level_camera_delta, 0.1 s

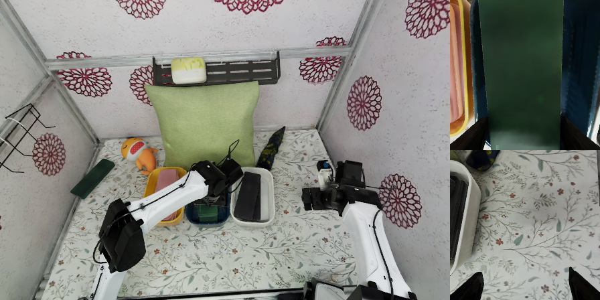R 291 676 360, -4 87 49, 100 1 6, 85. L -80 724 383, -18 94 29, 98 18 3, 71. Camera 832, -2 76 65, 100 3 0

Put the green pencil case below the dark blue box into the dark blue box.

R500500500500500500501 L507507506502502496459
